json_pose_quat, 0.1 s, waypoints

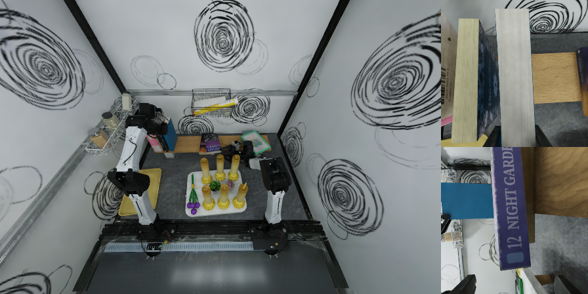R 441 -60 143, 31 93 -20, -5 -20 -98, 73. L 483 295 313, 60 -2 -80, -1 -100 2, 28. Camera -110 -40 885, 63 -1 -78, -1 -100 0
{"right": {"position": [0.441, -0.060, 0.143], "rotation": [0.623, -0.766, 0.117, -0.106], "gripper": 0.073}, "left": {"position": [0.483, 0.295, 0.313], "rotation": [0.011, 0.948, -0.003, 0.318], "gripper": 0.028}}

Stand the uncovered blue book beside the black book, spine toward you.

{"right": {"position": [0.459, -0.047, 0.140], "rotation": [0.621, -0.766, 0.129, -0.105], "gripper": 0.072}, "left": {"position": [0.500, 0.298, 0.297], "rotation": [0.013, 0.946, -0.003, 0.322], "gripper": 0.012}}
